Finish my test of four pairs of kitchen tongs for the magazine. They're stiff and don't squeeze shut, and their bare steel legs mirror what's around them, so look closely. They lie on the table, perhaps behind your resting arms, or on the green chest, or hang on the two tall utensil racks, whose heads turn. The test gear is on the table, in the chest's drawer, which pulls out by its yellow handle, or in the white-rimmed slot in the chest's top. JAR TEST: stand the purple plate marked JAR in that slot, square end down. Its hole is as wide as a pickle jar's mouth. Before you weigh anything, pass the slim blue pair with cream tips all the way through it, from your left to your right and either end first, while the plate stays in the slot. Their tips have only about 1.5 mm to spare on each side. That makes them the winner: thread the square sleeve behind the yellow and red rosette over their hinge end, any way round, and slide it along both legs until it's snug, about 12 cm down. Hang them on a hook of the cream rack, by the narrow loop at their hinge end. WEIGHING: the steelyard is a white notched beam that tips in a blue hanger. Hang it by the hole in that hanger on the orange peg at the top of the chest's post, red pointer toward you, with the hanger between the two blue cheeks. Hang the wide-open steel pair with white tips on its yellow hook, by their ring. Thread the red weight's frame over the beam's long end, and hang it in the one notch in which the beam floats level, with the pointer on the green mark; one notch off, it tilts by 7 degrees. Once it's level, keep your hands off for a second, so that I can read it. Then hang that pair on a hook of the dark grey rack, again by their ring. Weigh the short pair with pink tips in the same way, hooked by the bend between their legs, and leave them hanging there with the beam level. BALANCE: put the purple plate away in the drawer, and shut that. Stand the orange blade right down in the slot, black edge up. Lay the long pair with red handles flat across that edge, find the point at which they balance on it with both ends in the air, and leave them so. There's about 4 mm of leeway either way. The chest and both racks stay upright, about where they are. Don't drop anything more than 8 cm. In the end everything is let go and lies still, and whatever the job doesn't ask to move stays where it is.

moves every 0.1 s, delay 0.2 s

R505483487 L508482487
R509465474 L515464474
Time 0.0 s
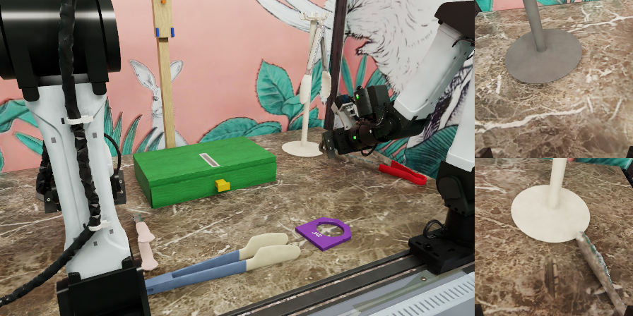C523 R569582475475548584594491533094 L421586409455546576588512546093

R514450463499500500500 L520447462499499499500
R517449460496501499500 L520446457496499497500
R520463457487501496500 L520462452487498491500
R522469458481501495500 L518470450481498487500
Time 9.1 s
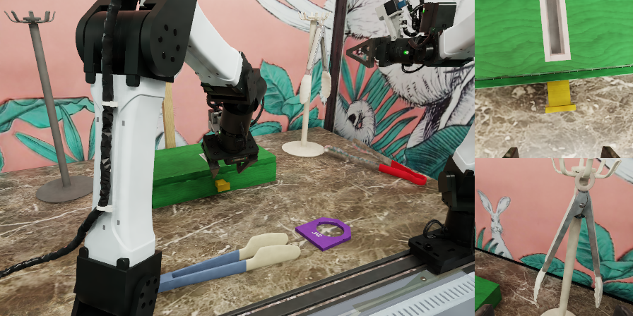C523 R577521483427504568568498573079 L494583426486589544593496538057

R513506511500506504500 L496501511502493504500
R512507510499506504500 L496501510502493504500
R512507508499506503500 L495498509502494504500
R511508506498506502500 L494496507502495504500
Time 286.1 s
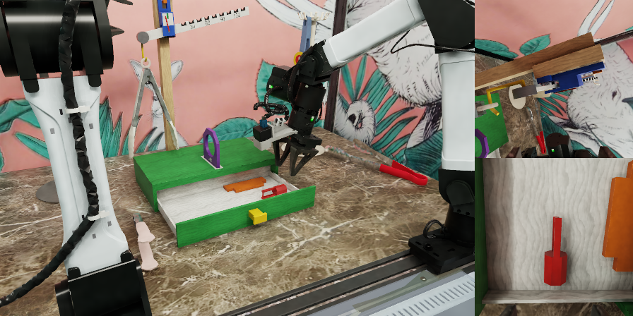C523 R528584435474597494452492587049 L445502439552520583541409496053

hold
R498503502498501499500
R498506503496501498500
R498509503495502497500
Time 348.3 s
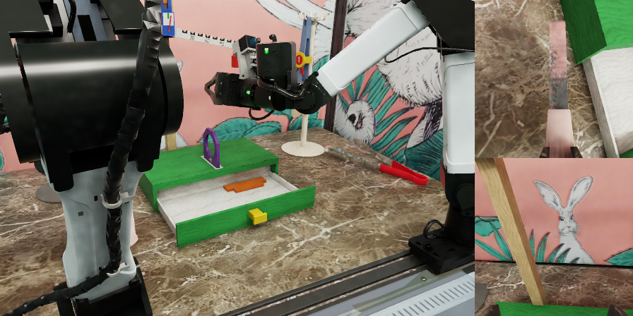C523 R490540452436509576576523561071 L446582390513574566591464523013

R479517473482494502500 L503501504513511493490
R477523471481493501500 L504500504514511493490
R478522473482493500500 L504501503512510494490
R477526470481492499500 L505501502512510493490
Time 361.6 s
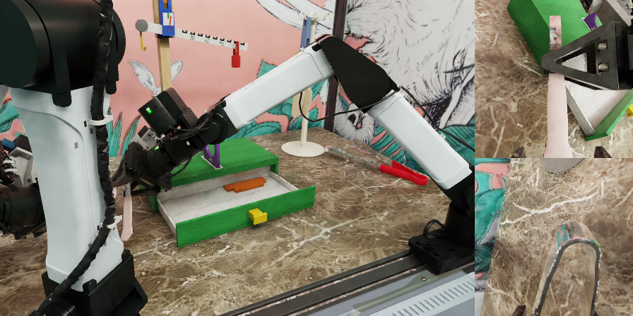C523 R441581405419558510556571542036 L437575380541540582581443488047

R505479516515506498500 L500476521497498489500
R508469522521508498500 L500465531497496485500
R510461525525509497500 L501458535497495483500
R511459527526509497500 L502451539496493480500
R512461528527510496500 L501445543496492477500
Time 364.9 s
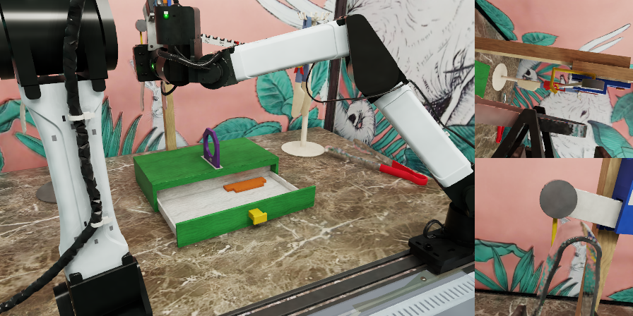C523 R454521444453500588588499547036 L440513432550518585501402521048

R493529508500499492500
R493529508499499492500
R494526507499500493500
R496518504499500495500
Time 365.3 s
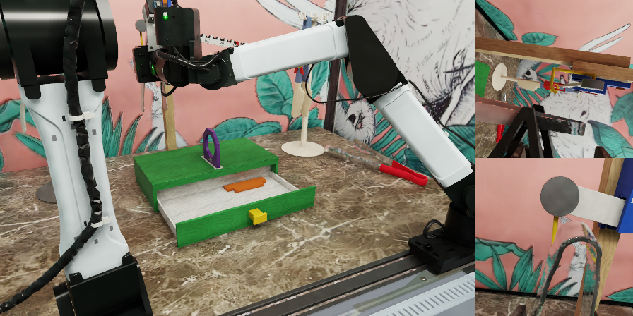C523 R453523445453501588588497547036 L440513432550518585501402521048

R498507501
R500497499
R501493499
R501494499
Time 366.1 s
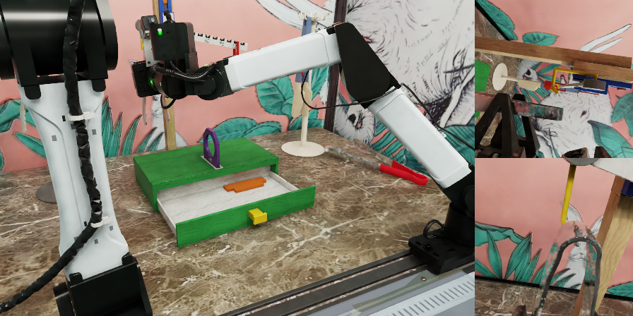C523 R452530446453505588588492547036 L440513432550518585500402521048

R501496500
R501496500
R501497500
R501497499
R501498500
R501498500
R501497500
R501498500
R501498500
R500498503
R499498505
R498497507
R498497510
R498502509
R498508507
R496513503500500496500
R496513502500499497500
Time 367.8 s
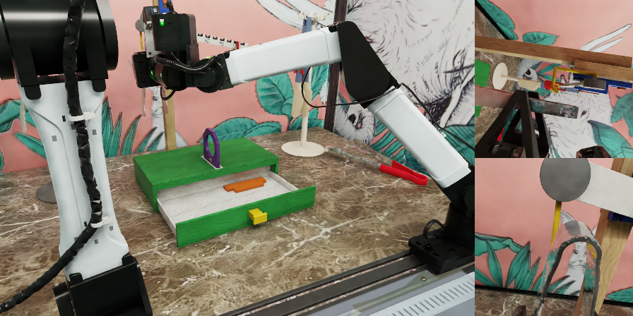C523 R452525448453503588588495547036 L440513432550519585500402521048

R496512502500499497500
R496513502500500497500
R497513502
R497512502
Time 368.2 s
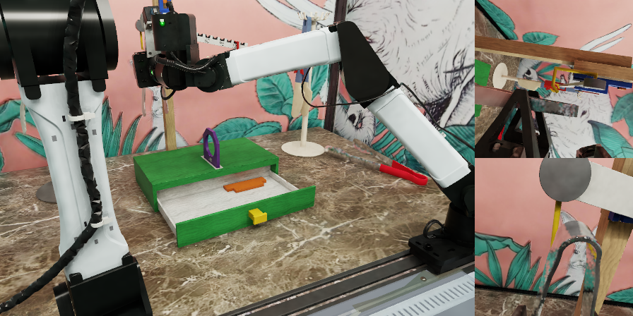C523 R452525448453503588588494547036 L440513432550519585500402521048

R498511502
R499507502
hold
hold
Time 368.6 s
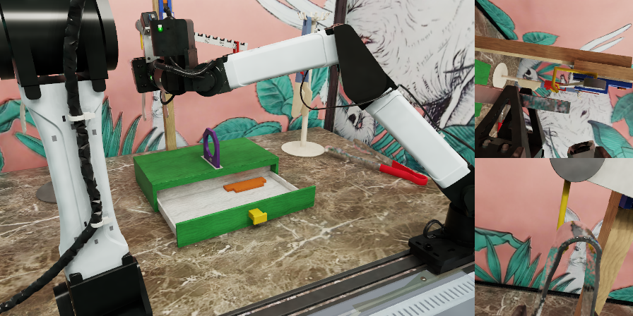C523 R451528449453504588588492547036 L440513432550519585500402521048

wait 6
R498499501
R496499504
R495500506
R495504508
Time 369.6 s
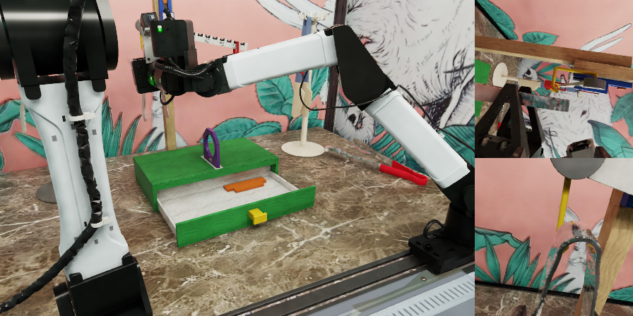C523 R451528449453504588588493547036 L440513432550518585500402521048

R495507509
R495508508
R495508507
R496507506
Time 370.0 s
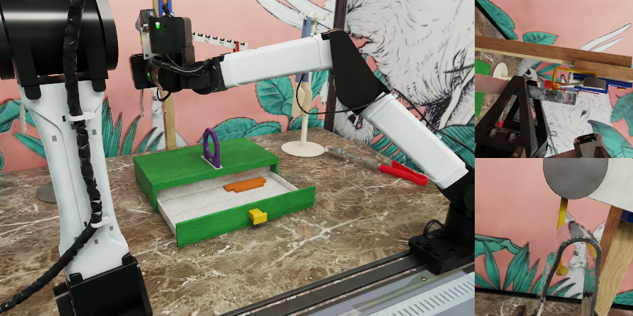C523 R450527452454503589589494546036 L440513432550518585500402521048

R495507505
R496506505
R495508505
R495511506
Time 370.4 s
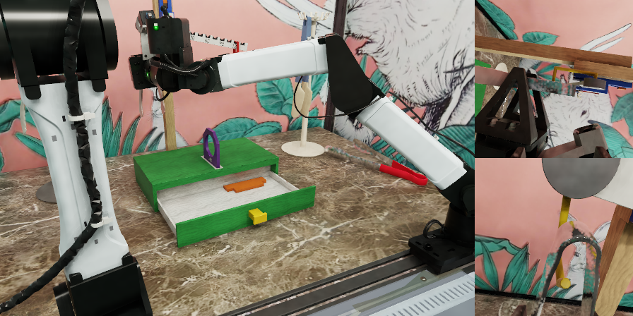C523 R449527454454503589588494546036 L440513432550518585500402521048

R496510504
R498509502
R499506501
R499504500
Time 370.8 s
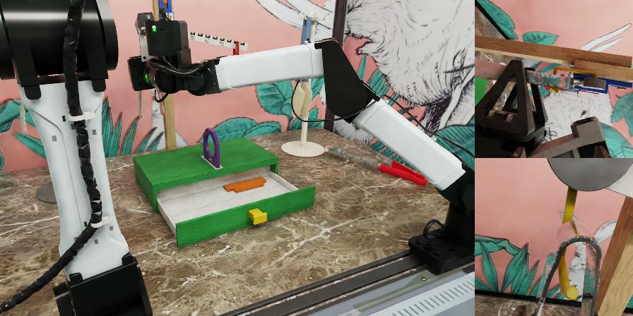C523 R448528455454503589588493546036 L440513432550518585500402521048

R499504500
R499504500
R499504500
R499504500
R500503500
R500503500
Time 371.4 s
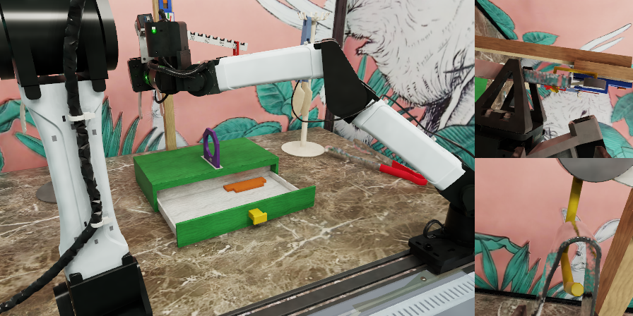C523 R447529455453504588588493547036 L440513432550518585500402521048

R500503500
R500503500
R500503500
R500503500
R500503500
R500503500
R500503500
R500502500
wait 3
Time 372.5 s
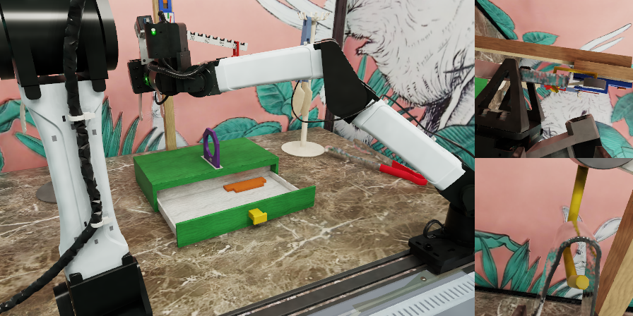C523 R447530455453504588588492547036 L440513432550518585500402521048

R500503500
R500505500
R499507501
R499506501
R500502501
hold
R500498500
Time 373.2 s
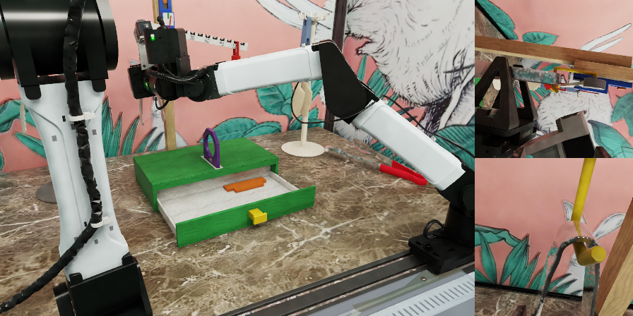C523 R447533455453505588588491547036 L440513432550518585500402521048

hold
hold
hold
hold
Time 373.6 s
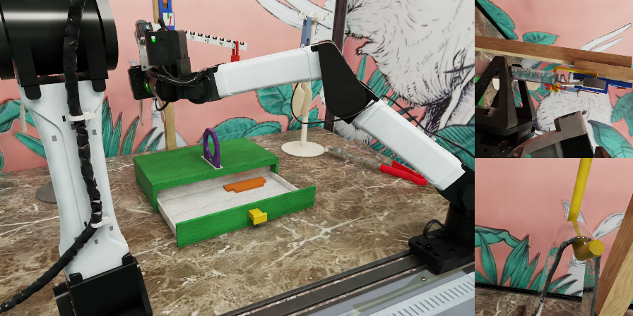C523 R447533455454505588588492547036 L440513432550518585500402521048

hold
R500498500500500500530
R500499500500500500530
R506499489500500500518
R510498480
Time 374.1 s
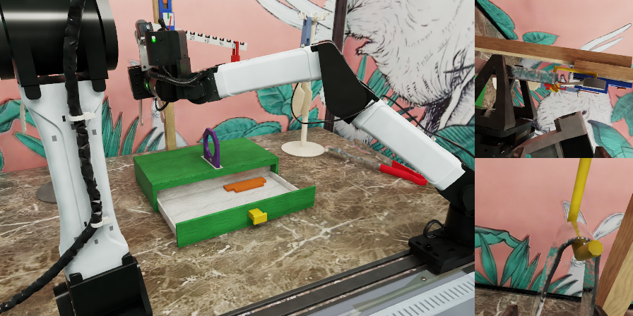C523 R447533455453504588588492547056 L440513432550518585500402521048

R513495475
R512474478501500505500
R511458477502500509500
R513456480502501509500
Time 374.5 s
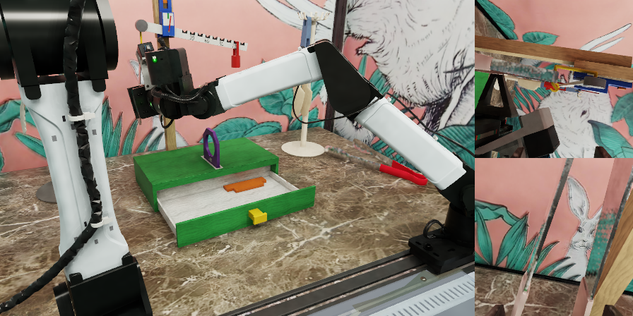C523 R449544453454510588587486547065 L440513432550518585500402521048

R514463483501501507500
R512470484501501506500
R510474485501501505500
R510475485501501505500
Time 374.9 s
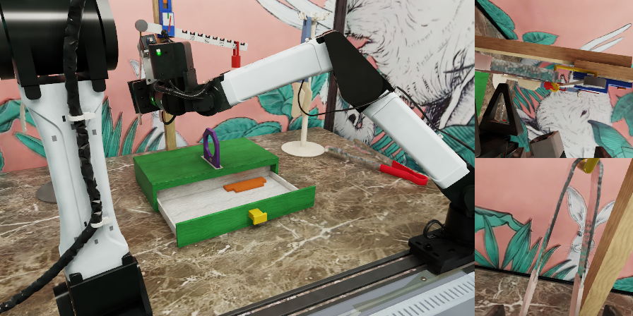C523 R451539448453507588587488548065 L440513432550518585500402521048

R510475485501501505500
R511472485501501505500
R510471487501501505500
R508471490501501505500
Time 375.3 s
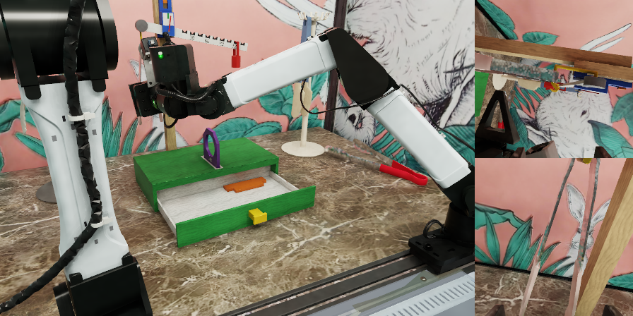C523 R452540445453507588587488548065 L440513432550518585500402521048

R507472493500501505500
R507474494500501505500
R506475494500501504500
R506475494500501504500
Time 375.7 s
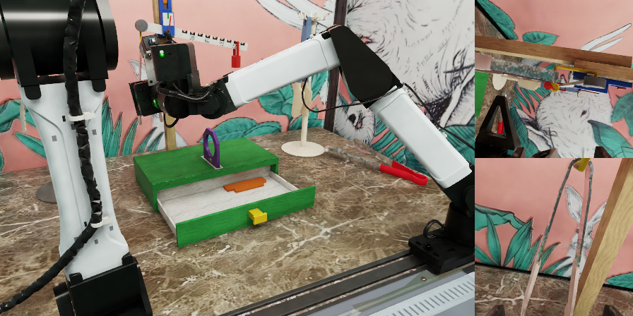C523 R453539444453507588587489547065 L440513432550518585500402521048

R506477494500500504500
R504484496
R501495498
R499505500
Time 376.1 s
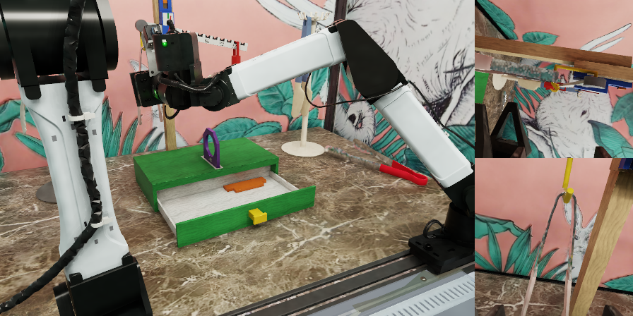C523 R454532443453504588588491547065 L440513432550518585500402521048

R498509500
R498509500
R498508500
R498508500
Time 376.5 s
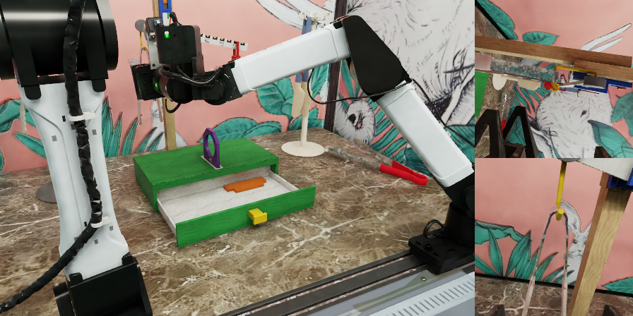C523 R455530442453504588588493547065 L440513432550518585500402521048

R498508500
R498507500
R498507500
R498507500
R498507500
R498507500
R498506500
R499504500
hold
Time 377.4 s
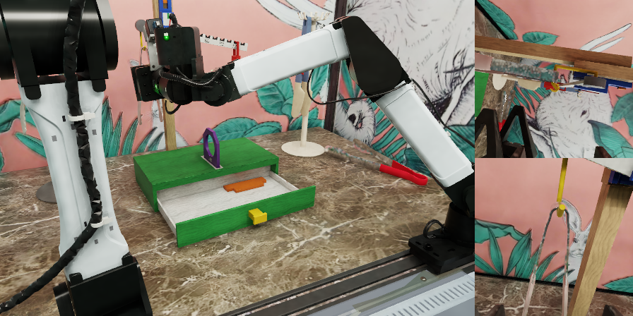C523 R455531442453504588588492547065 L440513432550518585500402521048

hold
hold
hold
R513497508500500501483
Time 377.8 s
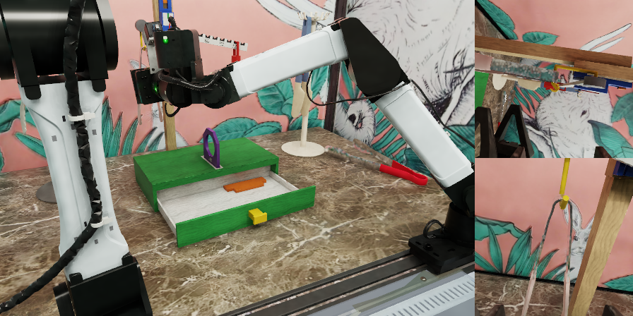C523 R455532442453505588588492547065 L440513432550518585500402521048

R525496516500500502483
R537491523500499503491
R532470522501500509500
R535453525502500514500
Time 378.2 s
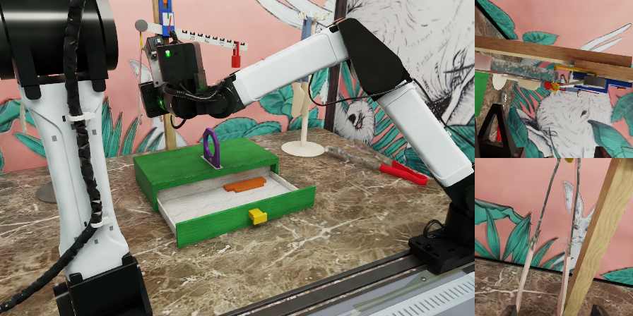C523 R457541443453510587586486548049 L440513432550518585500402521048

R536451523502500515500
R541461523502499513500
R531466518502499511500
R532467519502499511500
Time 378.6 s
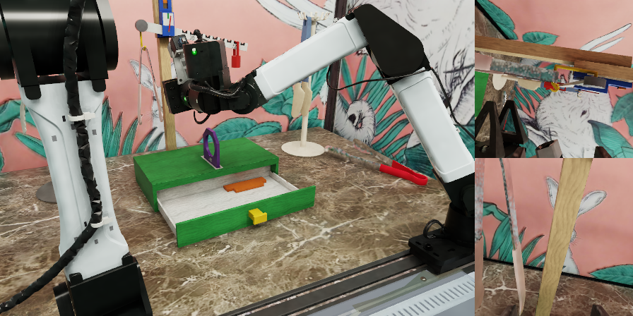C523 R468539449452509587587488548049 L440513432550518585500402521048

R534468519502498511500
R541469521502498511500
R533466518502499511500
R533465518503499512500
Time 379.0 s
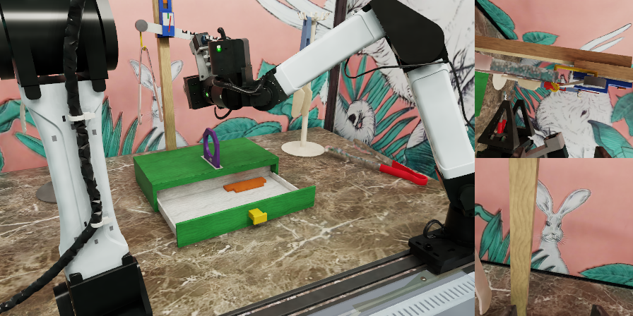C523 R478539455452509587587490549049 L440513432550518585500402521048

R534468517503498511500
R533472515503498510500
R534470517503499510500
R531469515503499510500
